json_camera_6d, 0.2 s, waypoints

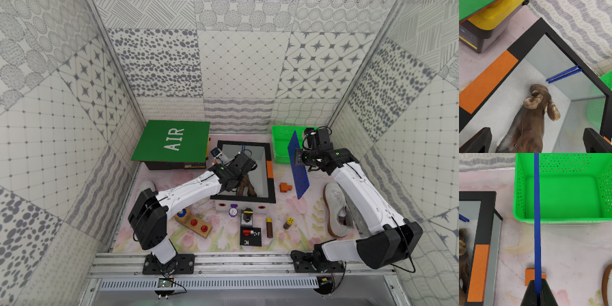R 309 15 803, 0 -2 100, 100 5 0, 5. L 4 56 826, -5 -21 98, 78 -62 -10, 85. Camera 886, 2 -63 -77
{"right": {"position": [0.309, 0.015, 0.803], "rotation": [0.052, -0.998, -0.020, 0.999, 0.052, -0.004], "gripper": 0.005}, "left": {"position": [0.004, 0.056, 0.826], "rotation": [-0.629, -0.753, -0.194, 0.776, -0.623, -0.096], "gripper": 0.085}}

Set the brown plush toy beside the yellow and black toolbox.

{"right": {"position": [0.308, 0.015, 0.803], "rotation": [0.051, -0.999, -0.019, 0.999, 0.051, 0.001], "gripper": 0.000}, "left": {"position": [0.029, 0.082, 0.840], "rotation": [-0.438, -0.896, -0.074, 0.895, -0.442, 0.061], "gripper": 0.085}}
